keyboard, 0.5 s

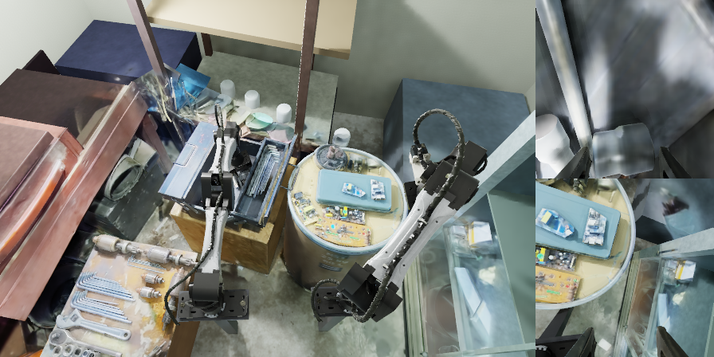R 373 698 385, 20 89 42, 97 -24 6, 47. L -115 1096 719, 22 98 2, 92 -21 34, 54. Camera 1135, -1 85 53, 100 1 0

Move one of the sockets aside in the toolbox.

R> w1 L> x21
